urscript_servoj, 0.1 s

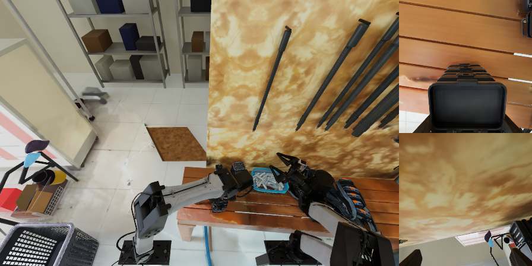R joints -19 67 17 45 -53 96, 325 -279 204, 83 56 -6, -15 12 -98, 87. L joints -65 109 91 -67 -15 -68, 202 -14 126, 28 3 -96, 7 -100 -1, 61. Camera -79 67 854, 67 1 -74, 0 -100 -2
servoj([-0.3296, 1.1763, 0.2941, 0.7855, -0.9176, 1.6713]) # right
rq_move(22) # right
servoj([-1.1321, 1.8950, 1.5832, -1.1658, -0.2621, -1.1912]) # left
rq_move(90) # left

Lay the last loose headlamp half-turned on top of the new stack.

rq_move(21) # right
servoj([-1.1321, 1.8952, 1.5830, -1.1655, -0.2599, -1.1909]) # left
rq_move(108) # left
